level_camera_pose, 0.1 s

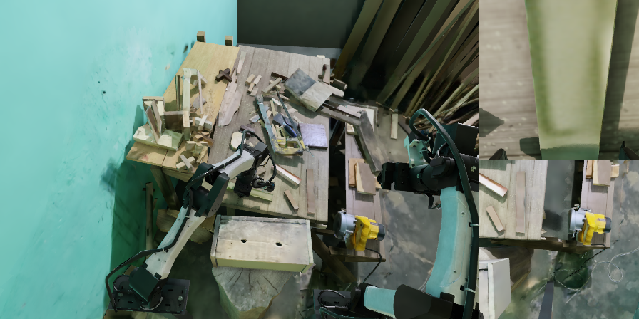R 418 629 369, 5 88 47, 100 0 -10, 92. L 30 1035 566, -8 100 3, -25 1 -97, 68. Camera 1076, 1 83 56, 100 -1 0
R604657342505588547600500490092 L508759391492600503475501403068

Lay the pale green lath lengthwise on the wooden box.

L507761391492600502475500403068
